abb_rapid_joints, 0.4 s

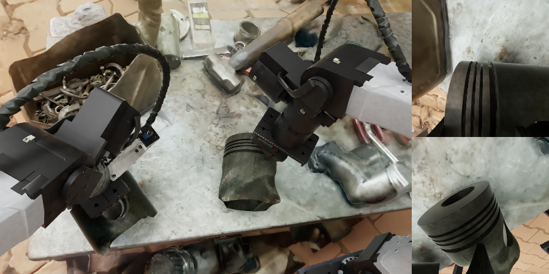R joints 26 91 70 -68 -1 74, 250 -190 125, 2 2 -100, -74 -68 -3, 0. L joints -42 88 66 -52 -12 23, 267 125 131, 34 -3 -94, -84 -46 -29, 60. Camera 62 63 634, 43 -24 -87, -26 -96 14
T_ROB_R: MoveAbsJ [26.1,90.8,70.1,-68.0,-0.5,73.7], vmax, fine, tool0;
T_ROB_R: g_MoveTo 0.0;
T_ROB_L: MoveAbsJ [-41.5,87.9,65.9,-52.0,-11.6,23.1], vmax, fine, tool0;
T_ROB_L: g_MoveTo 59.8;

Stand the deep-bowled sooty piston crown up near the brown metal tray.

T_ROB_R: MoveAbsJ [25.3,90.8,69.5,-69.1,-0.1,72.2], vmax, fine, tool0;
T_ROB_L: MoveAbsJ [-42.0,83.6,67.4,-47.9,-14.1,24.2], vmax, fine, tool0;
T_ROB_L: g_MoveTo 20.3;
